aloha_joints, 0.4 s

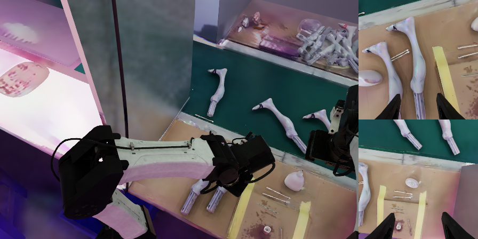R joints 7 86 83 -66 0 -2, 337 -150 204, 36 5 -93, 14 -99 0, 66. L joints -42 75 49 -43 -19 -27, 247 42 101, 47 2 -88, -17 -98 -11, 51. Camera -161 -20 809, 56 29 -77, 46 -89 0
[-0.738, 1.311, 0.847, -0.742, -0.336, -0.474, 0.54, 0.114, 1.506, 1.452, -1.147, -0.002, -0.029, 0.69]

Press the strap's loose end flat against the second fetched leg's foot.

done
